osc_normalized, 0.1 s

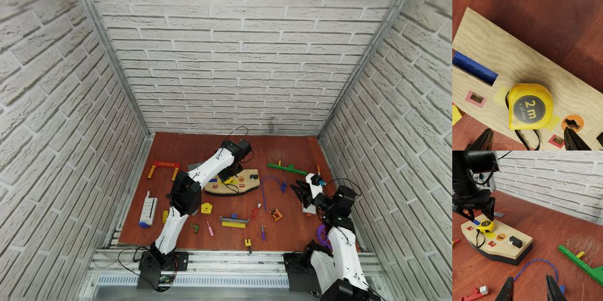R 266 -255 208, 74 63 -22, 65 -76 0, 31. L 362 37 118, 15 9 -99, 57 -82 1, 68. Camera -107 56 915, 62 -1 -79, 1 -100 2

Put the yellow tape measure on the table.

[0.000, 0.000, 0.000, 0.000, 0.000, 0.000, 0.35, 0.006, 0.001, -0.017, -0.004, -0.004, 0.001, -0.48]
